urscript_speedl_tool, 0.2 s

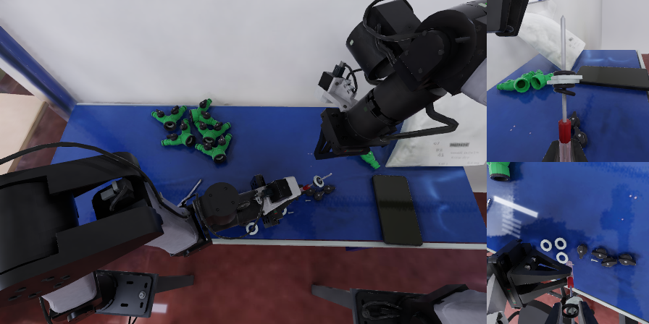R 134 379 198, -35 94 -1, 92 34 21, 14. L 100 471 155, 94 13 32, 31 13 -94, 10. Camera 549, -3 90 43, 100 4 0

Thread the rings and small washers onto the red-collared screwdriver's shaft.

speedl(in_tool([-0.046, 0.017, -0.003, 0.01, 0.00, 0.02]), a=5) # right
rq_move(232) # right
speedl(in_tool([0.000, 0.000, 0.000, 0.00, 0.00, 0.00]), a=5) # left
rq_move(255) # left
